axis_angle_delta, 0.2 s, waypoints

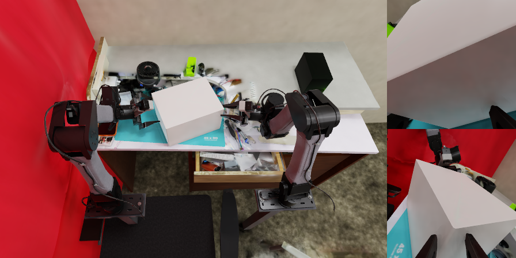R 316 -102 124, 13 99 1, 92 -12 38, 33. L 358 175 78, 30 -88 -37, -91 -15 -39, 91. Camera -191 45 861, 50 -3 -86, -4 -100 1

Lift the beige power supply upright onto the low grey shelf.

right position: -1.7 2.0 1.9; rotation: 0.09 -0.65 0.75 5.1; gripper: 3.3
left position: -2.4 -2.0 0.1; rotation: -0.60 0.04 -0.80 7.9; gripper: 9.1
